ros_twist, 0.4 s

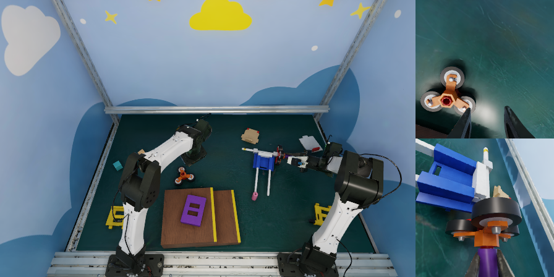R 437 -329 58, 56 73 -39, 69 -16 70, 20. L 399 111 86, 24 7 -97, 54 -84 7, 36. Camera -126 36 892, 63 1 -78, 0 -100 -1

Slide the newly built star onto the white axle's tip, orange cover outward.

right_twist: {linear: {x: 0.000, y: 0.000, z: 0.000}, angular: {x: 0.00, y: 0.00, z: 0.00}}
right_gripper: {position: 0.000}
left_twist: {linear: {x: -0.034, y: 0.055, z: 0.003}, angular: {x: -0.09, y: 0.22, z: 0.26}}
left_gripper: {position: 0.036}
